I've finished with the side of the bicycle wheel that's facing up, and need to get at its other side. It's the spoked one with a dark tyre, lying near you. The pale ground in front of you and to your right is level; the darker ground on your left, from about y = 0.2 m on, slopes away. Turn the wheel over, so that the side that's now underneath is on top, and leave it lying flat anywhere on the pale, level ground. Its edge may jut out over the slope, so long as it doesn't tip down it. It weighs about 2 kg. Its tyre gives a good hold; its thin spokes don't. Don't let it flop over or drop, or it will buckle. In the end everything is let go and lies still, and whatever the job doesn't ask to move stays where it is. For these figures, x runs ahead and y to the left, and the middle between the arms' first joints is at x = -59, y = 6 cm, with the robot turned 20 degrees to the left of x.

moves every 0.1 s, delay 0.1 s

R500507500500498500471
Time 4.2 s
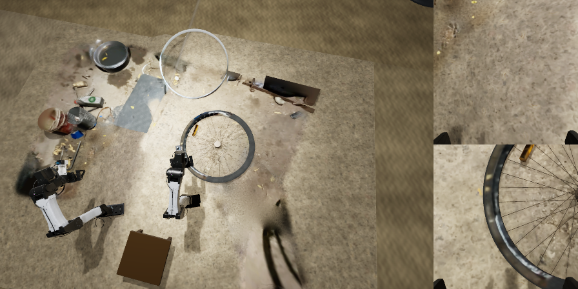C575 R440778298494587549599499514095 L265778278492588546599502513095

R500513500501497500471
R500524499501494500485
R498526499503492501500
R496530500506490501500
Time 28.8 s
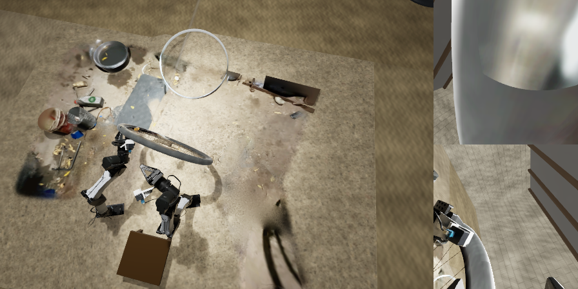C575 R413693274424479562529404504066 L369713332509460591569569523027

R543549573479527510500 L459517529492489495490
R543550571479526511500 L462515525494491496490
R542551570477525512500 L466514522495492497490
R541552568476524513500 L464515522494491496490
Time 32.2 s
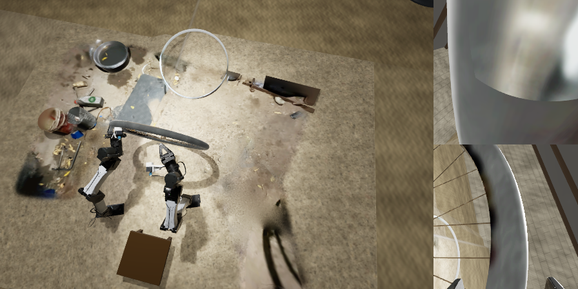C575 R427709303452485586524403496066 L350721344489473596575561526027

R496493530502499503500 L501503501499500504490
R496492533502499505500 L501502501499500504490
R495492532502501505500 L501502501499500504490
R492490525502501504500 L501502501499500504490
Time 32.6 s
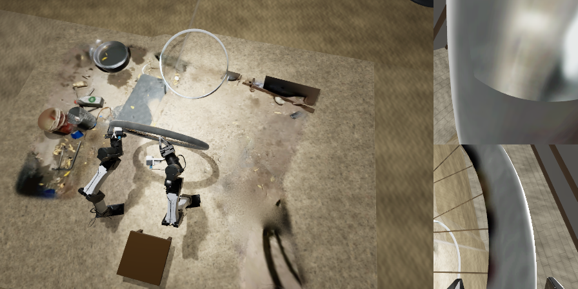C575 R425709311449485585525403498066 L350720344489472595575561526027

R490484515504502502500 L501503501499500504490
R494484510504502502500 L501502501499500503490
R496488510503503501500 L501503501498500503490
R497493511502503501500 L501502501498500503490
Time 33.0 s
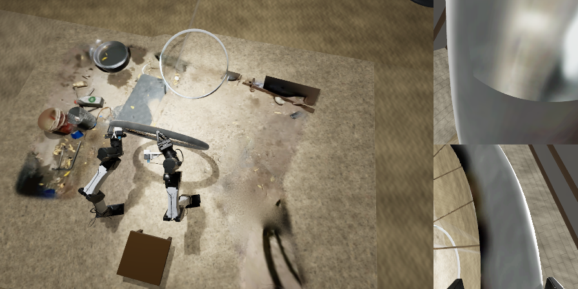C575 R422707319449483584527404497066 L350720344489472595575561527027

R497495511502502501500 L501503501498500503490
R498497510 L501502501498500503490
R499496508 L501502501499500503490
R497494507502502500500 L501501501499500503490
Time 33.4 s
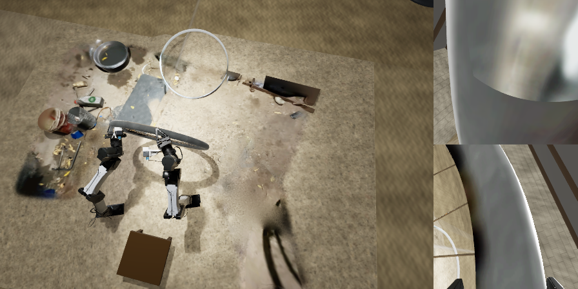C575 R421707322449483584528404498066 L350720344489472595575561527027

R497493507502502500500
R497494506
R499497505
R500500504
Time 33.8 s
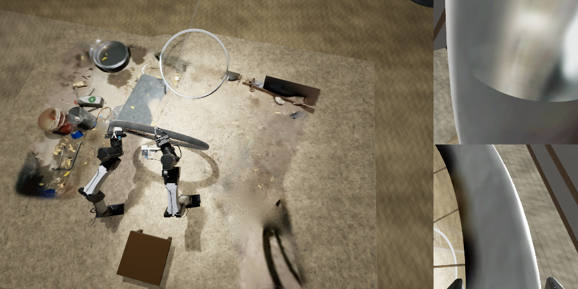C575 R420705324449482584528404496066 L350720344489472595575561527027

R501499503501502500460
R501499502501502500460
R500500502501502500460
R501499502501502500467
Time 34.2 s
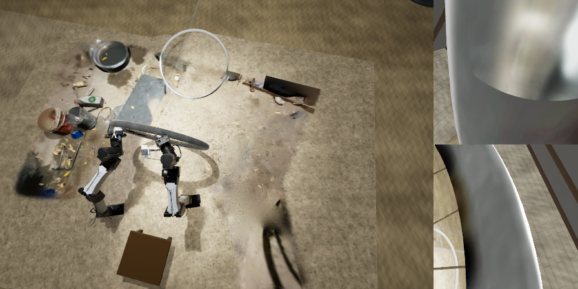C575 R419705324449482584529404497034 L350720344489472595575561526027

R501499502501502499469
R502499502501502499470
R502499502502502499470
R502499502502502499470
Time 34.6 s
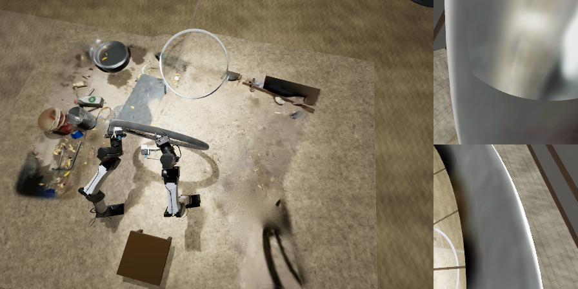C575 R419705324450482585529404497030 L350720344489472595575561526027

R502499502
R502499502
R502499501
R502499501
R502500502
R502499501
R502499502
R502499502
R502499502
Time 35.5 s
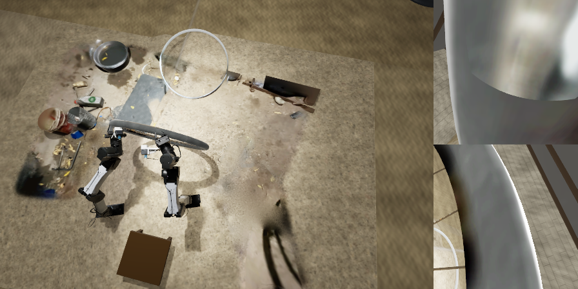C575 R419705324450482585529404497030 L350720345490472595575561526027

R501497501 L500500500499499502540
R501495501 L500500500499499502540
R501493501 L500501500500500500532
R499491499 L506504500502504490500
R500489498 L506505496503505486500
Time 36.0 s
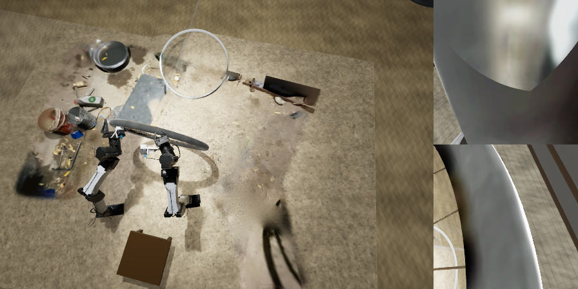C575 R419705325451482585529404496030 L348720345489473595563573528065

R501487497 L507505492503506485500
R502485495 L509508481502506485500
R503484494 L512509472503506485500
R505484493501501501490 L512509464503506484500
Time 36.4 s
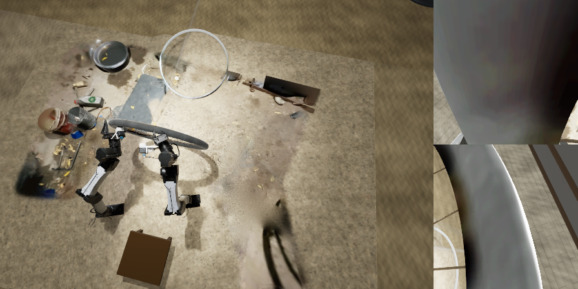C575 R417705326449483585527404498030 L348722343488474596561574528065

R505484492501503501490 L509504460506506482500
R504484493501506501490 L499496463507506481500
R502484494501508501490 L491482463512507478500
R500484498501512502490 L481455463518509472500
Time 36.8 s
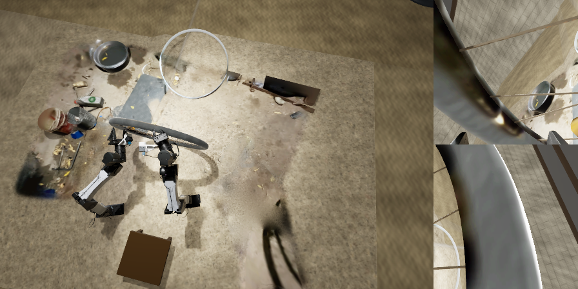C575 R418705327451485586527404499030 L349738338486485598551584520065

R500483500500514502490 L473434462523510468500
R502483503499518503490 L473424466526511466500
R507484506499522504490 L478429471526512466500
R514485505498526505490 L494437475525513467500
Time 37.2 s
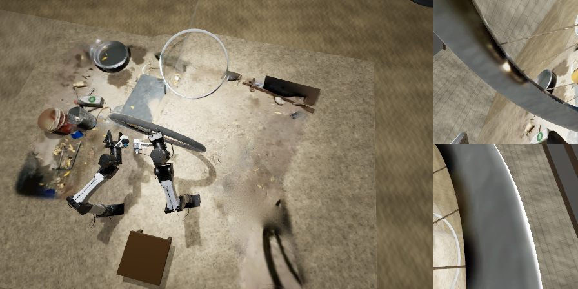C575 R413704330461489592525403498029 L338742335482489598547586518065

R520486504498529507490 L506443476523515469500
R529487503498531508490 L511444477523515470500
R536489499499532509490 L511443476523515470500
R544491495499532511490 L510443476523514470500
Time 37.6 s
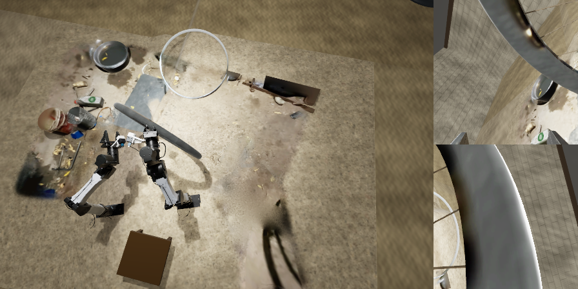C575 R412703334483492598526403496029 L336741335482488598548585519065

R549493492500531511490 L510443476523514470500
R554496489500530512490 L506445477522512470500
R556497487500528512490 L504452480519510473500
R558499484500526512490 L503464486516508476500
